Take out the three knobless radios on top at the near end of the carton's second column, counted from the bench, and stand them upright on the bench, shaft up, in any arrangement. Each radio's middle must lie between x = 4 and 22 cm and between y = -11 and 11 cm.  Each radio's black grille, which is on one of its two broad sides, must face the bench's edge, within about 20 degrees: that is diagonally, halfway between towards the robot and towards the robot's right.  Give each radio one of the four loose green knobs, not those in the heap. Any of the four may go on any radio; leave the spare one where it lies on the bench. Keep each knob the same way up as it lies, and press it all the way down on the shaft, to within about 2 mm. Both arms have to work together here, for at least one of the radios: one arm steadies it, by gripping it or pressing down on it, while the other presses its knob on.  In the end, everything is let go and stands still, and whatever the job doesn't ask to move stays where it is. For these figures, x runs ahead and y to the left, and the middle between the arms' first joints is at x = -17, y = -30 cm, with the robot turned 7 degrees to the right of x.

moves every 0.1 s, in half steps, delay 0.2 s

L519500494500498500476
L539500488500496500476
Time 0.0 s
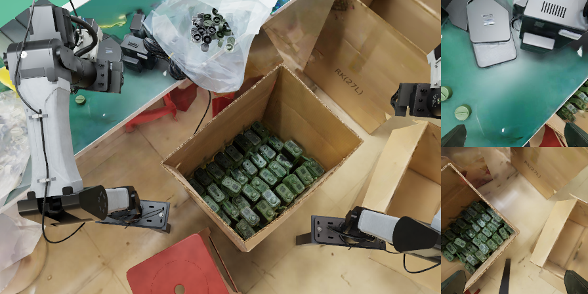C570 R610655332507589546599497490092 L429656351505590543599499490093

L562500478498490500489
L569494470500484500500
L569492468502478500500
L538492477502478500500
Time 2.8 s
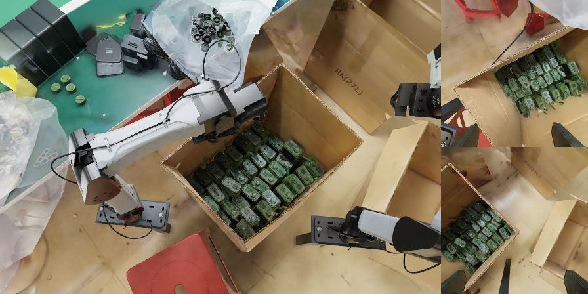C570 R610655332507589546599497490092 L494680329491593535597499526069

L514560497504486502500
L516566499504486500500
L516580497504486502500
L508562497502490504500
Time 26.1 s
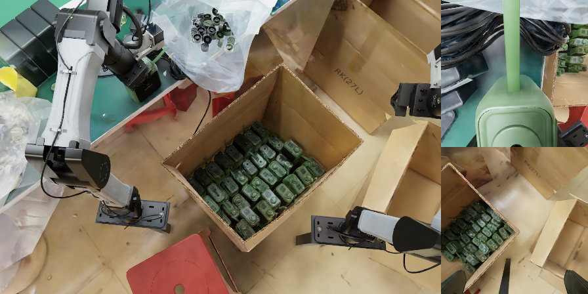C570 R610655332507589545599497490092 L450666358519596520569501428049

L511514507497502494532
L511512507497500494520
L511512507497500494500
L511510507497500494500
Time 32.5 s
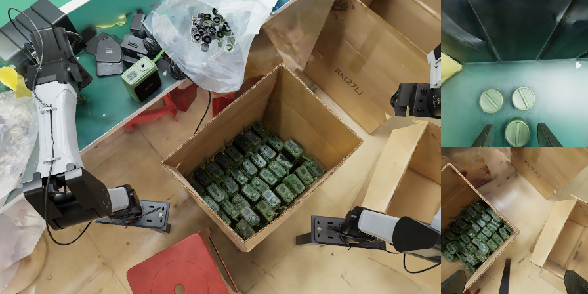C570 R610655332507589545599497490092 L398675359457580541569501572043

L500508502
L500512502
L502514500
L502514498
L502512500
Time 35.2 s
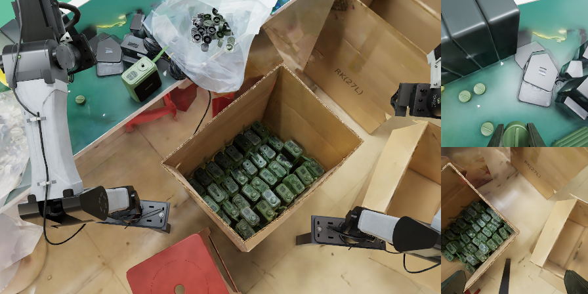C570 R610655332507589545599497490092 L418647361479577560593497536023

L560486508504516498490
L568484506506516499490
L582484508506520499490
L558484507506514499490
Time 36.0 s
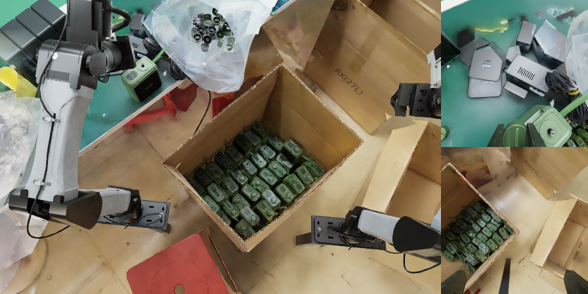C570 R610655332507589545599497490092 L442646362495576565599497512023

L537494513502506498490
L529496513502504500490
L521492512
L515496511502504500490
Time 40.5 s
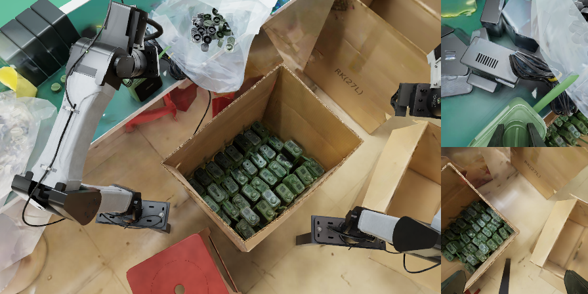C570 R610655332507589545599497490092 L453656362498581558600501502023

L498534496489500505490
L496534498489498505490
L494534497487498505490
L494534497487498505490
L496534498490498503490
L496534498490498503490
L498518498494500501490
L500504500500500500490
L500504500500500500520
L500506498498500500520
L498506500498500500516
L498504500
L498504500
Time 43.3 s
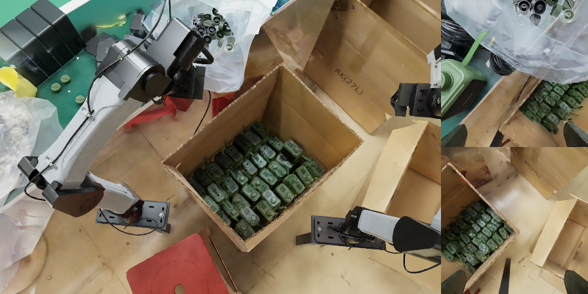C570 R610655332507589545599497490092 L475651346503585553599505487091

L560500461503498490500
L543500474503496492500
L540510476498496496500
L543520470494498497500
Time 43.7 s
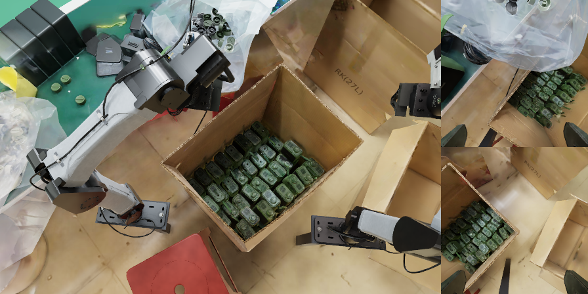C570 R610655332507589545599497490092 L485652339507586551599502483091

L554532463492502499500
L541526474494500499500
L533540473489500505500
L533556471485502509500
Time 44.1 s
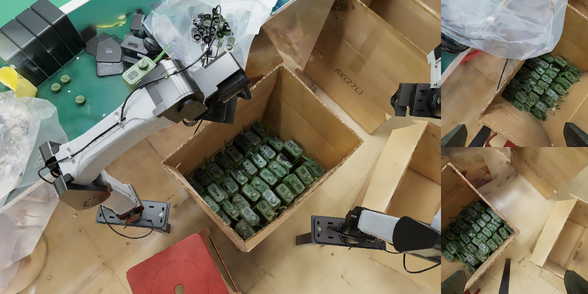C570 R610655332507589545599497490092 L493656334508588548598502480091

L539570465479506514500
L528556475483504510500
L522560478485504511500
L518566478485504511500
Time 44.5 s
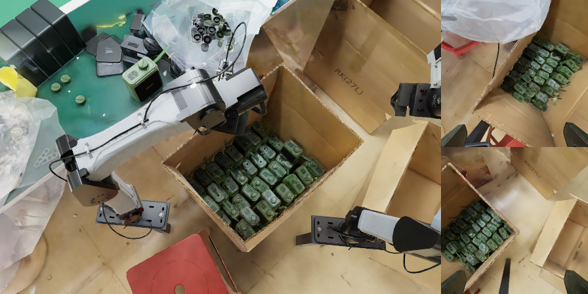C570 R610655332507589545599497490092 L498664329504592540597506476091

L522580476483506514500
L520590478483506512500
L516592481483506508500
L508590483485508507500
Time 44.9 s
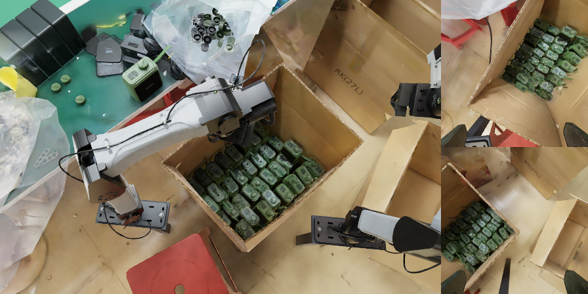C570 R610655332507589545599497490092 L501675326499595532595511472092

L503564486489508505500
L501566488489508507500
L501574490487508505500
L499588490485508507500
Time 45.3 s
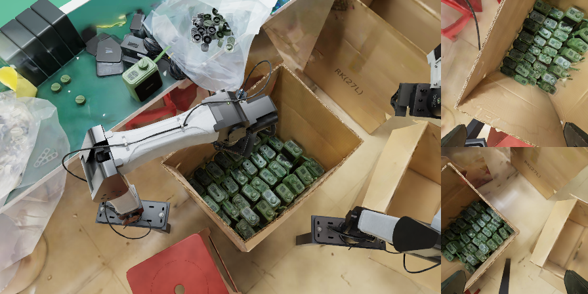C570 R610655332507589545599497490092 L502688323497597525594512468092

L495570491487508507500
L495568493489508507500
L496574496489508505500
L494588495487508509500
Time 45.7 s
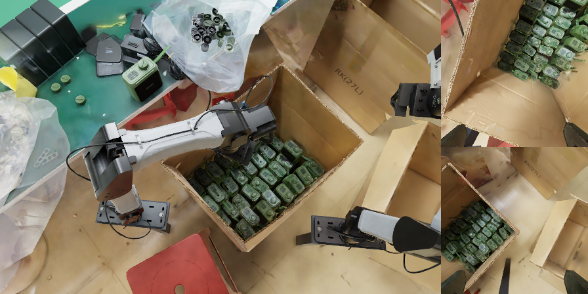C570 R610655332507589545599497490092 L503700321495598519592511462092

L490570495487506509500
L492570495487506507500
L496574496487506505500
L493588493487508507500
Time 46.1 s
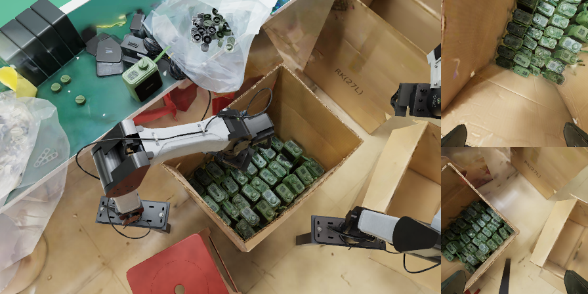C570 R610655332507589545599497490092 L503712320493599513590512458092

L489570493489506507500
L490568495487506507500
L494572497487506505500
L492590495485508507500
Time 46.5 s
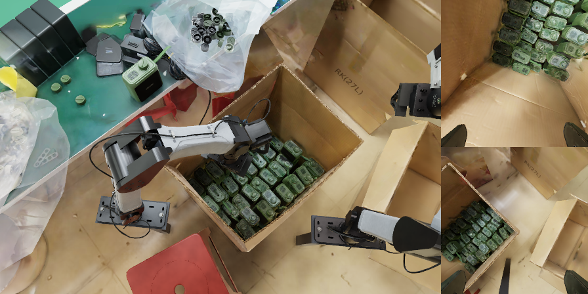C570 R610655332507589545599497490092 L503724319491599508588512454092

L487570491487506509500
L489568491487506507500
L494572495487506505500
L493588493485508507500
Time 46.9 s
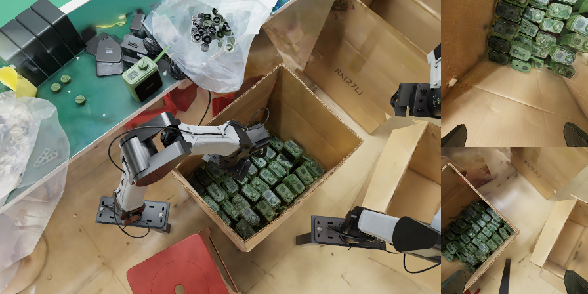C570 R610655332507589545599497490092 L502736318488599502586511450092

L487570493487506507500
L489568491487506507500
L495572493489506505500
L495586493487508507500
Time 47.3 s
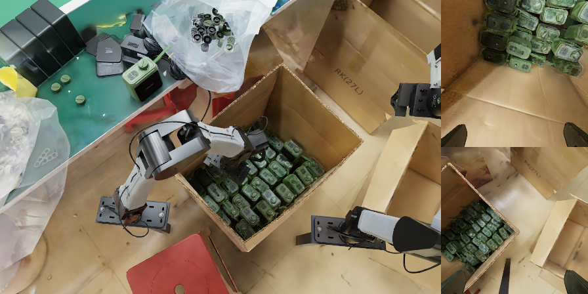C570 R610655332507589545599497490092 L502748317485599496583510446092

L496566498490506503500
L504562500490506501500
L514566505490506499500
L512582503488506501500
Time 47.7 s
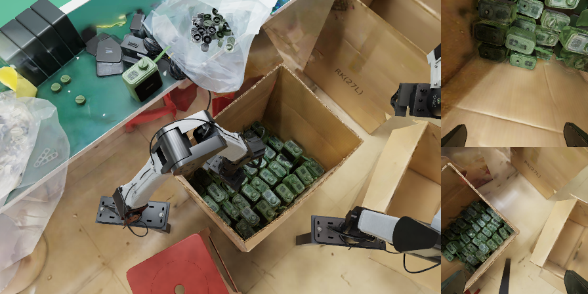C570 R610655332507589545599497490092 L499761315479597490580511441092

L506562501490504501500
L508562501490506499500
L514568503490506499500
L512584501488508501500
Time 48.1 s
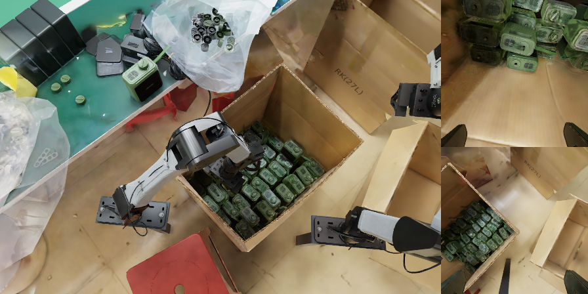C570 R610655332507589545599497490092 L499772314476596485578510438092

L502564500490506501500
L500564498490506499500
L504568498490506499500
L501584494488506501500
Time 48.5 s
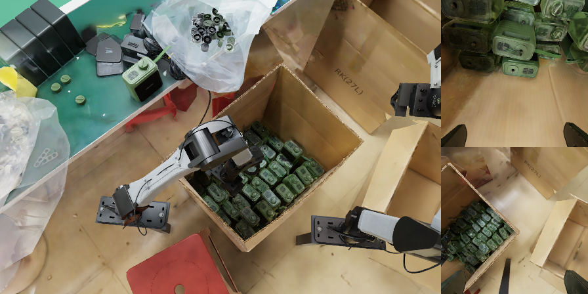C570 R610655332507589545599497490092 L498784313473594480575508434092

L495566491490504501500
L491564489490504501500
L495560491490504499500
L495564491490506499500
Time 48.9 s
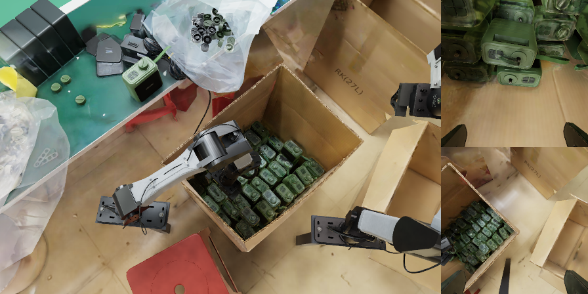C570 R610655332507589545599497490092 L497796311470592476572506431092

L491558489490504499500
L495544493492504499500
L500534496494502497500
L502528498
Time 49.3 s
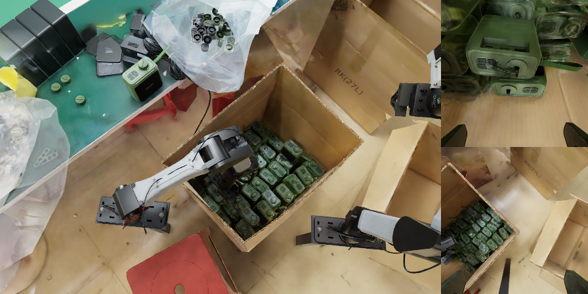C570 R610655332507589545599497490092 L495805309468590472570503428092

L498526496496500498500
L496526496496500500500
L498524496
L498522496496500500500
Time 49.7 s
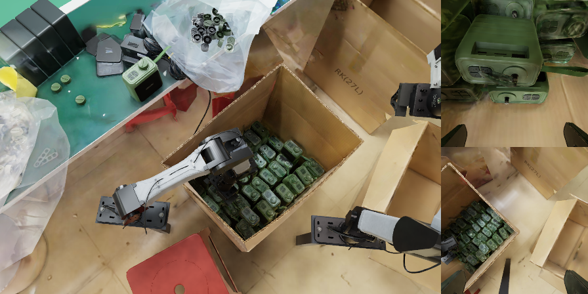C570 R610655332507589545599497490092 L494809308467590471569502427092

L498522496
L498520496
L496514496
L500510498
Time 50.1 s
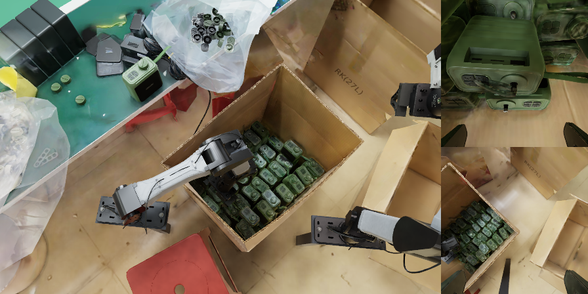C570 R610655332507589545599497490092 L493812308467589470568501427092

L504508500
L504508500
L502506500
L502506500
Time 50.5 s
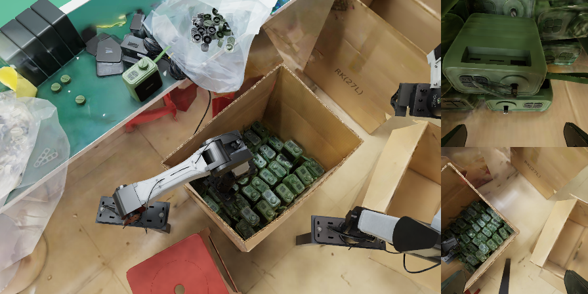C570 R610655332507589545599497490092 L493812307466589470568501427092

L502506498
L502506500
L500506500
L500508500
L502506498
L502506500
L500506500
L502506500
L500506498
L502506500
L500506500
L502506500
L502506500
L502506500
L502506500
L502506498
L500506500
L500506500
L500504500
hold
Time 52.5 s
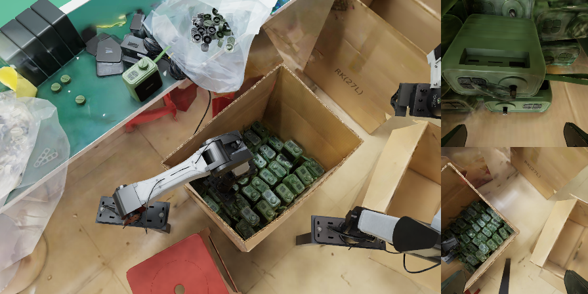C570 R610655332507589545599497490092 L493813307467589469568500427092

hold
L495516491
L488530481498498500500
L482538476
L480538476
L490536481
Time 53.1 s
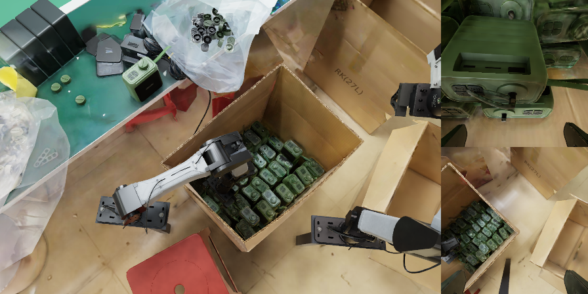C570 R610655332507589545599497490092 L492816306467589469568500427092

L495534486
L499524490
L497522490
L495522489
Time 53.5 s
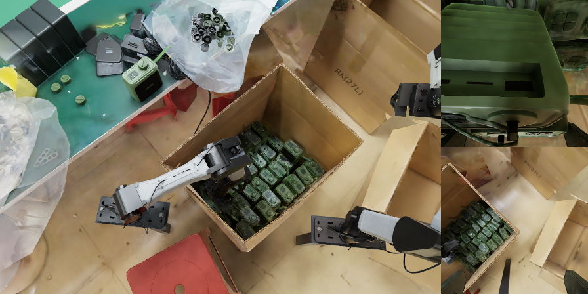C570 R610655332507589545599497490092 L489821303467589468568499427092

L495522491
L497516492
L499514494
L501514494
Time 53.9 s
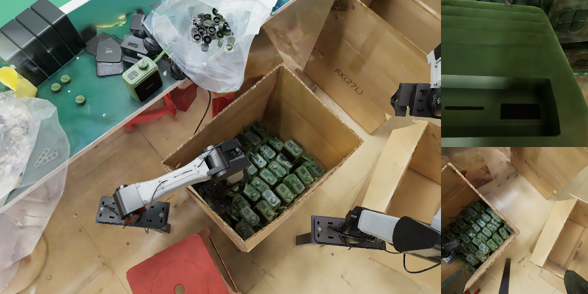C570 R610655332507589545599497490092 L488825302467589468568499427092

L499516492
L497518492
L499516494
L500510496
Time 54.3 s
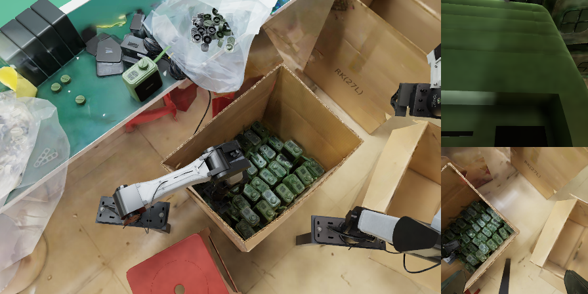C570 R610655332507589545599497490092 L487827301467589467569499427092

L506506501
L506504501
L506504501
L506504501
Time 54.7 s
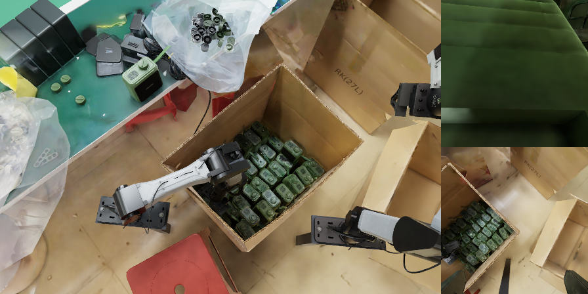C570 R610655332507589545599497490092 L486828300466588467569499428092

L506504501
L506504501
L506504501
L506502501
L506502501
L506502501
L506502501
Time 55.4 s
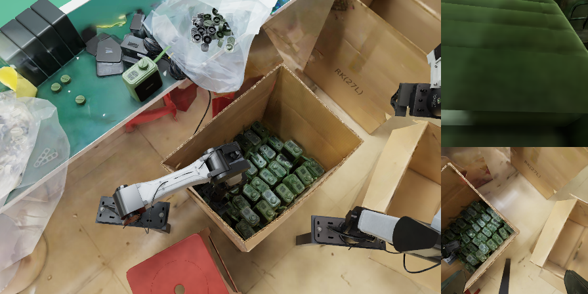C570 R610655332507589545599497490092 L486828300466588467569500428092

L506502501
L504502500
L504502502
L504502502
L504502502
L504502502
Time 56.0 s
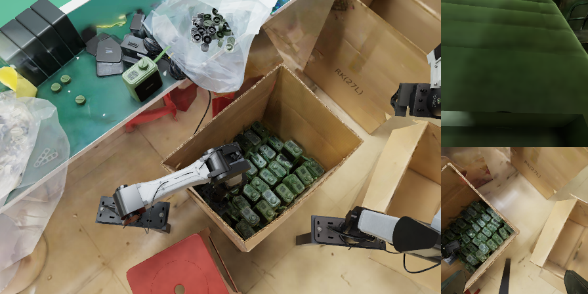C570 R610655332507589545599497490092 L486828300466588467569500428092

hold
hold
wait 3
L502500502502500498478
L502500502502500498478
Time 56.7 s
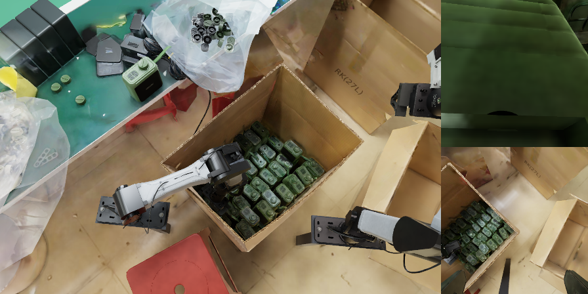C570 R610655332507589545599497490092 L486828300466588467570500428092

L502500502500500498481
L502500500500500498482
L502500502500500498482
L502482500
L502464500
L502446502
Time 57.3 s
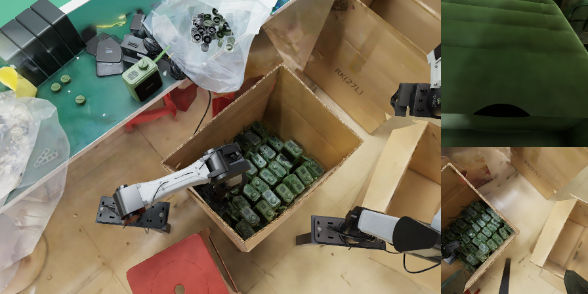C570 R610655332507589545599497490092 L486828300466588468570500428089

L510428505
L510402505
L510388505
L511366507
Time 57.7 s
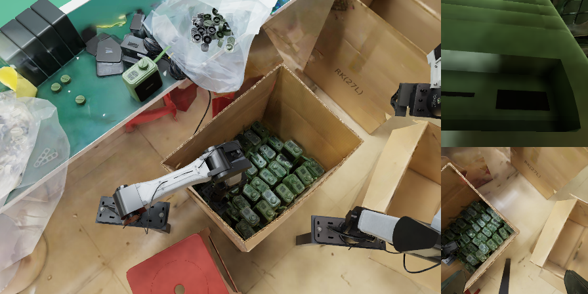C570 R610655332507589545599497490092 L486823300468589469570500428089

L515350509
L520342520
L527344531
L530350543
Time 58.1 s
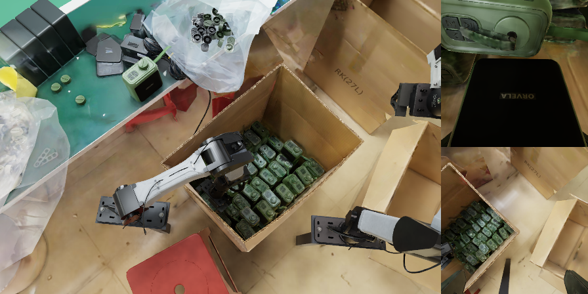C570 R610655332507589545599497490092 L487804301467589468570500428089

L528354549
L524376546
L520396542
L515432530
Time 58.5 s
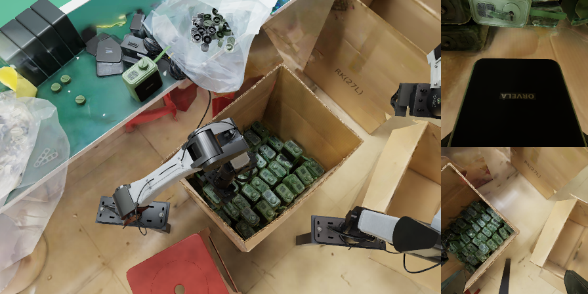C570 R610655332507589545599497490092 L492782305466588467569499428089

L508456523
L505470516
L501472514
L501472514
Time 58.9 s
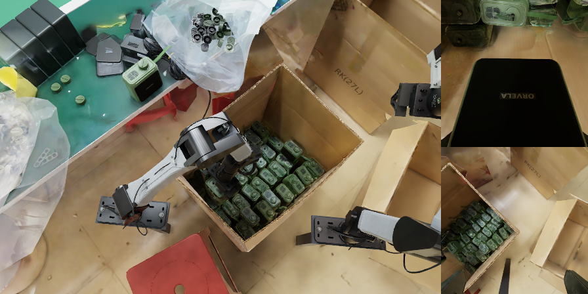C570 R610655332507589545599497490092 L494775308467588467569499428089

L501472514
L501472514
L501472514
L501472512
L503476512
L501484506
L496490500
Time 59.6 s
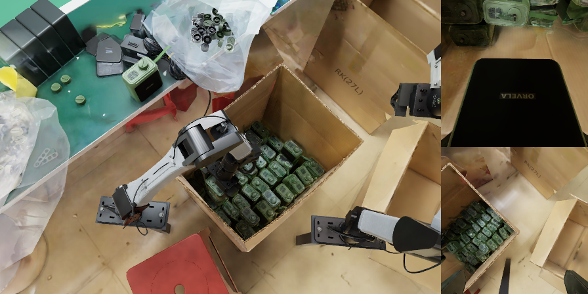C570 R610655332507589545599497490092 L494773309468589467569499428089

L494492499
L494492499
L496492500
L494492499
L496492500
L496492500
L496492500
L496492500
L496492500
L496492502
L496494500
L494496499
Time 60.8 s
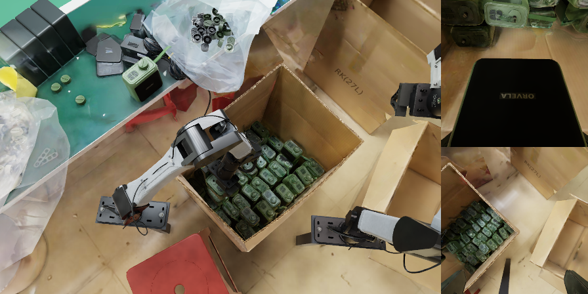C570 R610655332507589545599497490092 L495772310468589468569499428089

L494498497
L492498497
L492498497
L490484499500504502490
L490468499500506502490
L486428503500516502490
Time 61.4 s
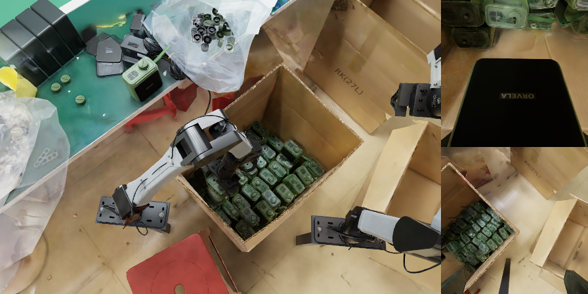C570 R610655332507589545599497490092 L495771310468589468569499428089

L485398507502522500490
L485378509502530498490
L487374511502534496490
L481374510502536498490
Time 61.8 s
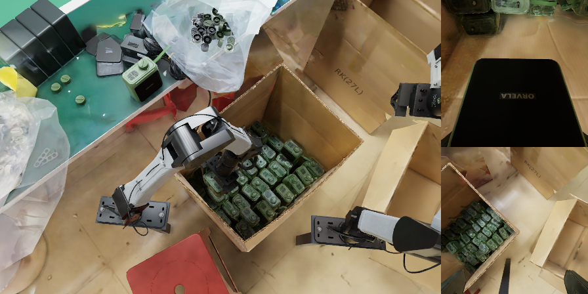C570 R610655332507589545599497490092 L493758310464588470564500423089

L479376510502536498490
L483376510502538498490
L493374513504538496490
L500374518505540492490
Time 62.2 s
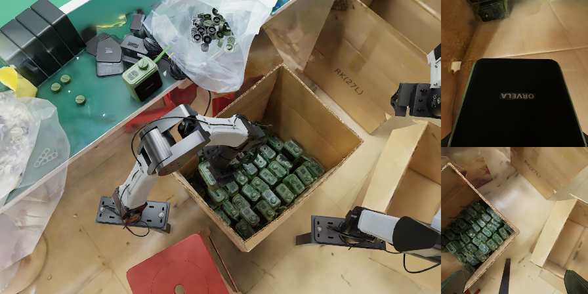C570 R610655332507589545599497490092 L488734312460588475552499414089

L502372518505540492490
L502382518512536481490
L506396519519534470490
L505402514523530464490
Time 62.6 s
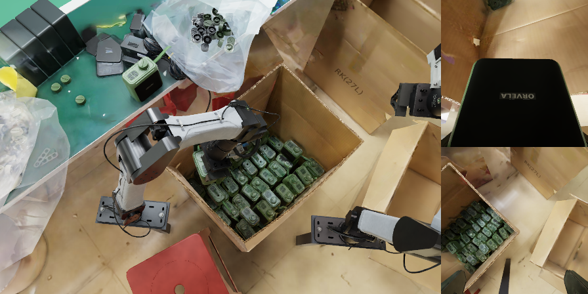C570 R610655332507589545599497490092 L485711313457589483536499407089

L501402514526528462490
L499406514527526464490
L495406514529524465490
L491406515531524467490
